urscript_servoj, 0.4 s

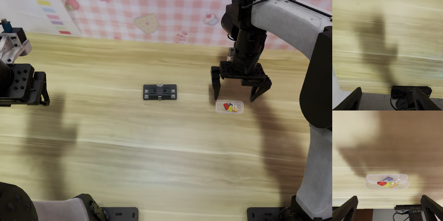R joints 15 128 100 -86 -8 18, 314 -121 49, -42 3 -91, -7 -100 0, 95. L joints 26 89 86 -87 0 26, 236 347 191, 0 1 -100, 0 -100 -1, 75. Camera 43 61 622, 37 0 -93, 0 -100 0
servoj([0.2695, 2.2299, 1.7463, -1.4945, -0.1317, 0.3069]) # right
rq_move(0) # right
servoj([0.4540, 1.5473, 1.4934, -1.5102, -0.0057, 0.4494]) # left
rq_move(52) # left

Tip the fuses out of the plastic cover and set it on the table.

servoj([0.2740, 2.2374, 1.7470, -1.5240, -0.1344, 0.3106]) # right
servoj([0.4545, 1.5519, 1.4940, -1.5102, -0.0057, 0.4495]) # left
rq_move(51) # left
